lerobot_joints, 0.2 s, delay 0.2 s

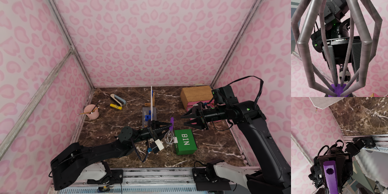R joints 16 66 87 -80 -52 63, 170 -119 357, 9 84 -53, -49 -42 -76, 38. L joints -57 73 31 67 26 52, 140 -45 354, 9 -92 38, -42 -38 -82, 17. Camera -114 59 873, 64 1 -77, -1 -100 -2
{"right_j1.pos": 16.2, "right_j2.pos": 66.1, "right_j3.pos": 87.4, "right_j4.pos": -79.6, "right_j5.pos": -51.7, "right_j6.pos": 63.3, "right_grip.pos": 42, "left_j1.pos": -56.9, "left_j2.pos": 73.1, "left_j3.pos": 31.1, "left_j4.pos": 66.9, "left_j5.pos": 25.5, "left_j6.pos": 52.0, "left_grip.pos": 19}

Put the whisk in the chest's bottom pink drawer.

{"right_j1.pos": 15.9, "right_j2.pos": 65.8, "right_j3.pos": 87.8, "right_j4.pos": -76.2, "right_j5.pos": -54.5, "right_j6.pos": 63.3, "right_grip.pos": 42, "left_j1.pos": -56.9, "left_j2.pos": 73.1, "left_j3.pos": 31.1, "left_j4.pos": 66.8, "left_j5.pos": 25.5, "left_j6.pos": 52.0, "left_grip.pos": 4}
